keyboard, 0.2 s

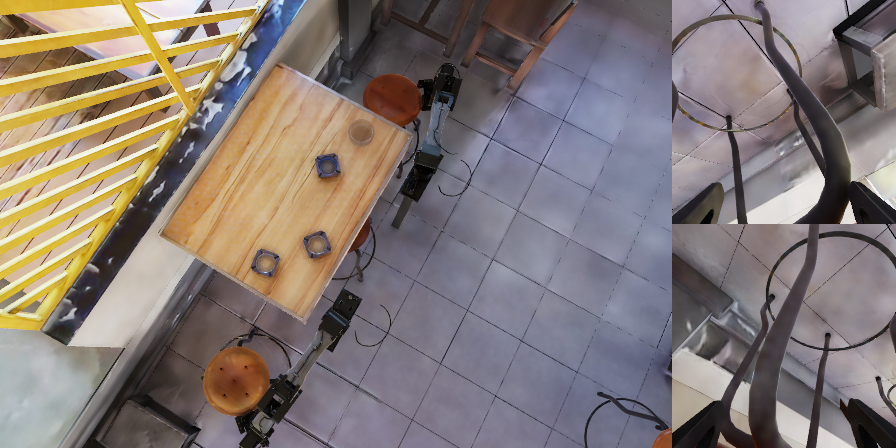R 388 2122 1119, -39 90 22, 13 29 -95, 91. L -339 2119 -247, -42 89 15, -84 -32 -43, 91. Camera 1789, 0 97 24, 100 0 0

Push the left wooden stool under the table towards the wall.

R> a13 f3 s2 k1 q2 l1 L> a7 f1 w12 k1 e2 l1
